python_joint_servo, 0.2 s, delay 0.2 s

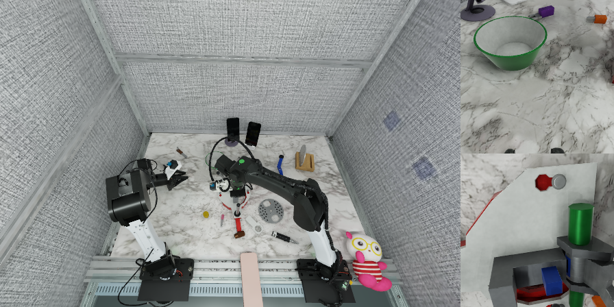R joints 51 126 110 -67 7 -42, 302 37 91, 17 1 -98, 98 5 18, 0. L joints 21 113 59 -19 66 71, 389 287 74, 44 -81 -39, -88 -47 -1, 23. Camera -100 82 882, 62 -2 -79, 0 -100 2
right.servo_j([0.898, 2.191, 1.919, -1.174, 0.124, -0.741])
right.gripper.move(0.000)
left.servo_j([0.365, 1.965, 1.032, -0.336, 1.155, 1.242])
left.gripper.move(0.023)

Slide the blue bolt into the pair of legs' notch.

right.servo_j([0.907, 2.179, 1.836, -1.099, 0.119, -0.772])
left.gripper.move(0.022)
